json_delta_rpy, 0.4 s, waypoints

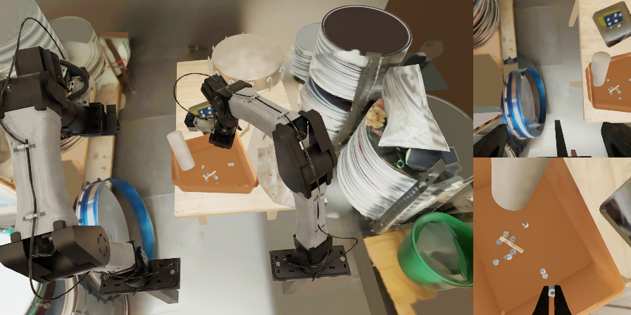R 351 -4 108, 14 21 -97, 95 -30 7, 7. L 277 274 306, 47 -1 -88, 0 -100 2, 92. Camera -174 -29 833, 54 -3 -84, -7 -100 -1

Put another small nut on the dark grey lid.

{"right": {"position": {"x": 134.7, "y": 1.0, "z": -2.0}, "rotation": {"roll": 13.0, "pitch": -1.8, "yaw": -29.3}, "grip": 0.00}, "left": {"position": {"x": 0.0, "y": -0.1, "z": 0.2}, "rotation": {"roll": 0.0, "pitch": -0.1, "yaw": -0.1}}}
